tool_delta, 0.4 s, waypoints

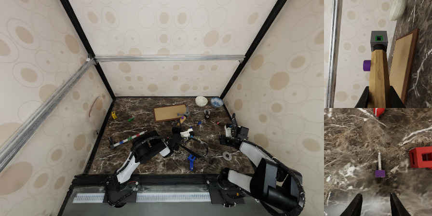R 454 755 316, 7 87 50, 99 2 -17, 40. L 128 688 413, 26 2 96, 20 98 -7, 28. Camera 799, 0 77 63, 100 0 0

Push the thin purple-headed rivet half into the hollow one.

R509506514500504498499 L500500500500500500472
